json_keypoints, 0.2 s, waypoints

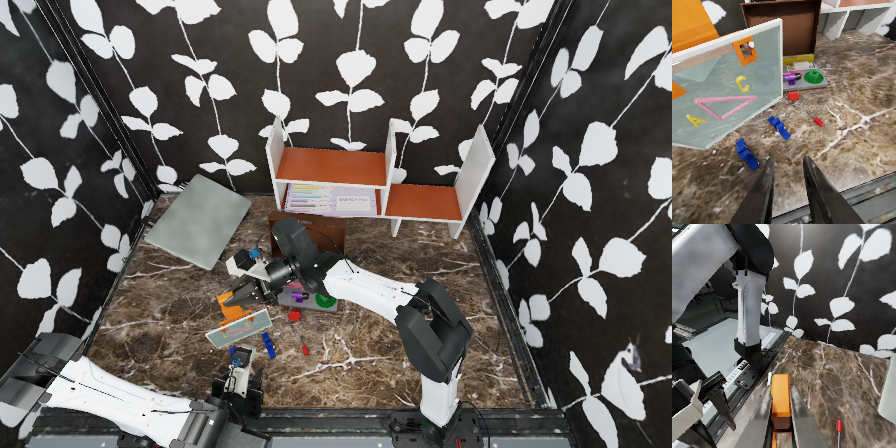R 195 150 253, -43 89 -17, 90 43 -1, 16. L 97 104 116, 84 -20 -51, -25 -97 -2, 31. Camera -131 -64 882, 65 -1 -76, 0 -100 2
{"right": {"points": [246.1, 43.5, 273.5, 178.4, 142.2, 253.6, 210.8, 157.8, 253.2]}, "left": {"points": [-3.2, 128.4, 176.7, 90.8, 79.3, 115.1, 103.4, 128.7, 116.0]}}

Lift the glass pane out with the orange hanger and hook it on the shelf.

{"right": {"points": [248.1, 18.4, 291.4, 199.7, 126.5, 269.8, 218.6, 133.0, 269.1]}, "left": {"points": [-3.1, 128.5, 176.7, 91.0, 79.8, 115.1, 103.4, 128.4, 116.0]}}
